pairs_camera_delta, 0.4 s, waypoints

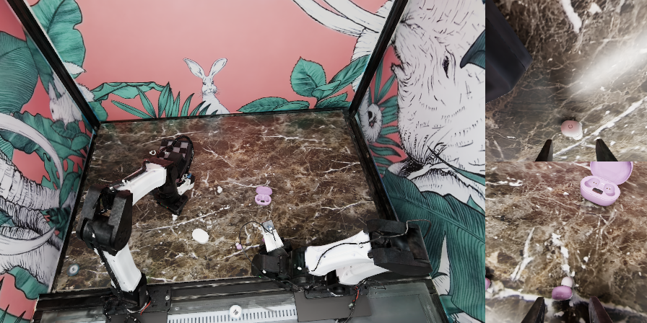R 83 266 962, -24 -22 94, 94 -31 17, 36. L -241 172 1024, -3 62 78, 85 42 -30, 37. Camera 986, -1 -56 -83

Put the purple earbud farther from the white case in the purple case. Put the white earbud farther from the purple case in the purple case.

R: position x=-8 y=+6 z=+16 rotation rx=+0.1 ry=-1.2 rz=+0.4 grip=-1 | L: position x=-2 y=+10 z=+15 rotation rx=-0.1 ry=-0.5 rz=-0.7 grip=-1
